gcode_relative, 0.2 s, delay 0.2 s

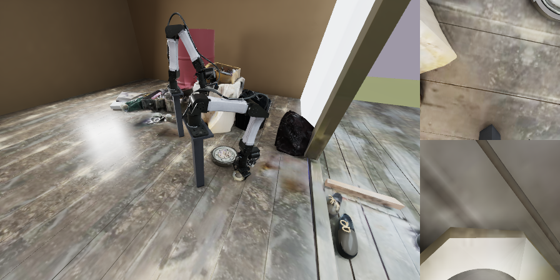R 290 -334 16, 0 0 -100, 12 -99 0, 91. L 221 159 399, 17 -12 -98, -58 -81 0, 40. Camera -146 -899 789, 29 76 -58, 94 -35 0

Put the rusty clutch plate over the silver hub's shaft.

T1 G91 G1 X-0.5 Y1.6 Z0.3 A0.0 B-0.3 C-0.6 S91.4
T2 G91 G1 X0.0 Y0.0 Z0.0 A0.0 B0.0 C0.0 S40.5
